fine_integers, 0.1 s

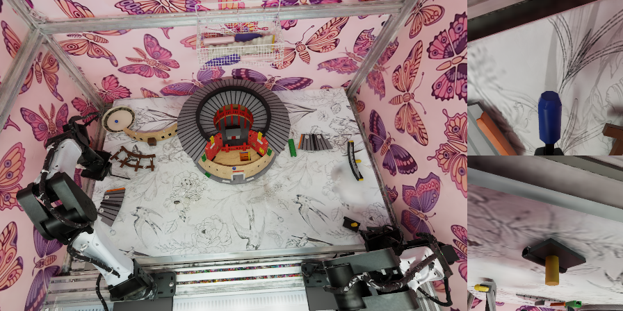R 112 -422 66, 55 7 -83, -26 96 -9, 23. L 382 468 56, 1 3 -100, 96 -28 0, 4. Camera 25 7 869, 44 -2 -90, -6 -100 -1
11172,-42192,6602,-3697,25286,-182,2302,38173,46794,5553,-25021,-18708,-441,358

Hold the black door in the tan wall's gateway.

12231,-42259,5299,-3686,25157,-233,2262,38173,46794,5553,-25021,-18708,-441,0
